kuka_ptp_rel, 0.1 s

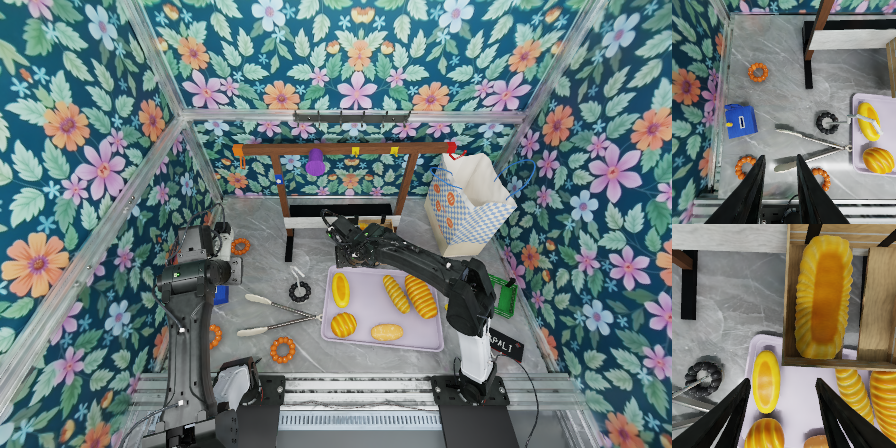R joints 49 115 103 -57 17 42, 344 13 140, 42 5 -91, 8 -100 -2, 70. L joints 14 57 70 -68 10 10, 239 339 257, 56 0 -83, 0 -100 0, 31. Camera -127 72 901, 63 -1 -78, 0 -100 1

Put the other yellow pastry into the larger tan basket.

R: PTP_REL {A1 0.56, A2 0.41, A3 -0.12, A4 -0.10, A5 -0.40, A6 0.47}
R: GRIP(69.3)
L: GRIP(30.6)
